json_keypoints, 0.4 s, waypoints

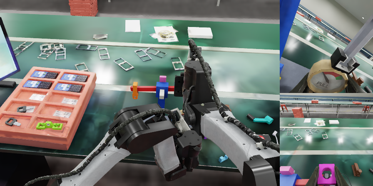R 377 -140 275, 97 -2 -23, -1 -100 3, 26. L 377 -148 85, 100 3 3, 1 -84 54, 58. Camera -262 -45 730, 76 8 -64, 10 -99 0
{"right": {"points": [260.1, -137.1, 302.8, 377.1, -116.9, 274.0, 376.5, -162.5, 275.5]}, "left": {"points": [257.3, -151.2, 81.2, 377.5, -180.8, 105.5, 376.9, -115.0, 63.7]}}

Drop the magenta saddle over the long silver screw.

{"right": {"points": [260.6, -137.0, 297.0, 377.3, -129.7, 268.4, 377.0, -149.7, 269.0]}, "left": {"points": [257.4, -151.1, 81.2, 377.4, -163.6, 94.4, 377.2, -132.7, 74.7]}}
